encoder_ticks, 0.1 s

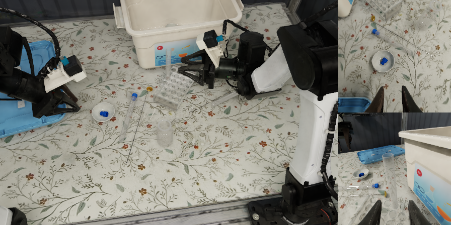R joints 5 118 46 58 -63 -11, 406 -114 99, 35 93 -11, 94 -35 -4, 34. L joints -4 91 64 -52 37 69, 298 180 122, 10 -61 -78, -98 -21 4, 22. Camera -141 8 711, 54 -8 -84, -14 -99 0
2105,3388,2570,2702,1327,1920,34,2001,3078,2772,1456,2474,2831,22

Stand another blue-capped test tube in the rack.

2098,3258,2546,2610,1350,1946,34,2047,2968,2682,1543,2451,2705,22
